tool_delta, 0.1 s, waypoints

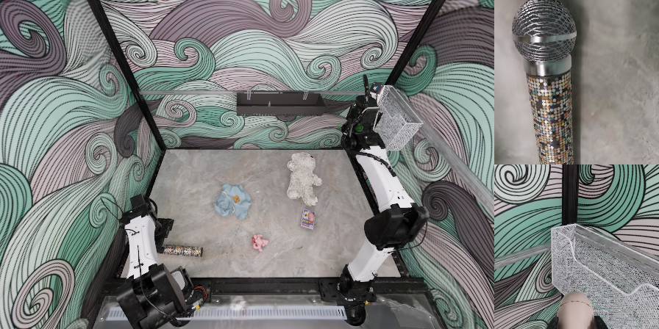R 458 420 635, 67 2 74, 74 -6 -67, 24. L -317 782 278, -2 100 9, 9 -9 99, 75. Camera 881, 0 76 64, 100 0 0

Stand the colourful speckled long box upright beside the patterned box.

R494501504498499498494 L495481508510497498499
